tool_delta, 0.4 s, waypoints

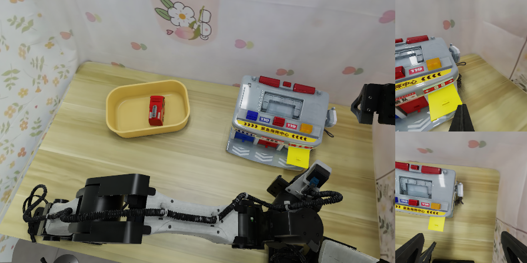R 353 442 256, 3 88 47, 99 2 -10, 94. L 254 593 176, 62 23 75, 77 1 -64, 0. Camera 741, 0 90 43, 100 0 0

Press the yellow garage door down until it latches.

R500500500 L494488532507499499500
